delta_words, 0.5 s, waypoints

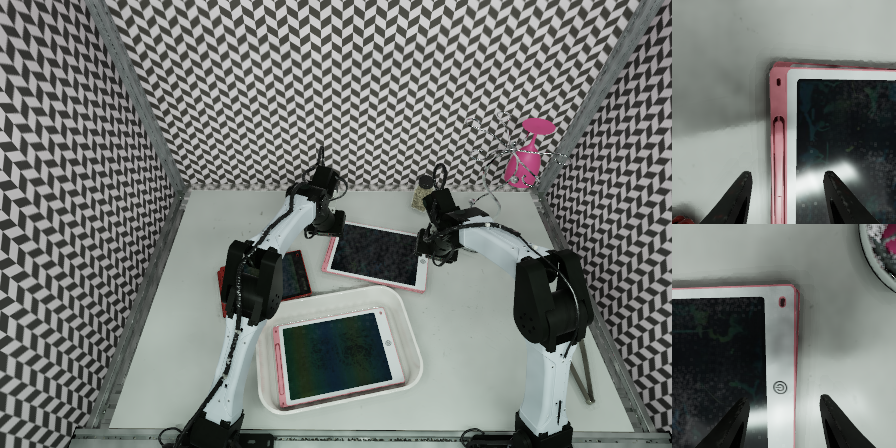R 249 830 577, -3 94 35, 97 11 -22, 50. L -11 825 647, 23 92 31, 96 -16 -23, 48. Camera 882, 0 77 63, 100 0 0

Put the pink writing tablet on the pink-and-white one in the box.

R down 14 tipnear 1 cw 1 close 1 L left 11 down 18 near 6 tipnear 2 ccw 1 tipleft 3 close 1
